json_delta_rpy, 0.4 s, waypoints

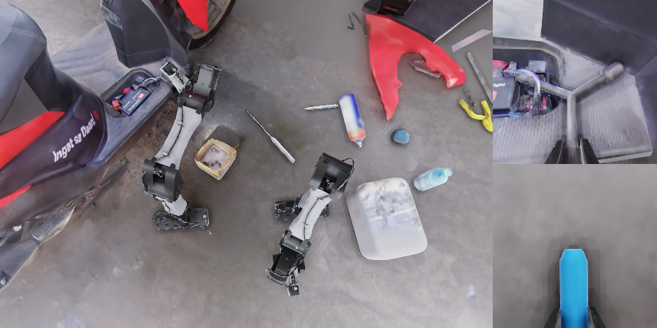R -226 -149 22, -46 -3 -89, -6 100 -1, 22. L 419 200 275, 62 63 -47, 71 -71 -1, 14. Camera -164 -5 1298, 27 -2 -96, -8 -100 0

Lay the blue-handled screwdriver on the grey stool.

{"right": {"position": {"x": 5.4, "y": 6.5, "z": 37.3}, "rotation": {"roll": 0.0, "pitch": -0.3, "yaw": -3.9}, "grip": 0.00}, "left": {"position": {"x": 0.0, "y": -1.2, "z": -1.9}, "rotation": {"roll": -0.2, "pitch": 0.6, "yaw": -0.4}, "grip": 0.00}}
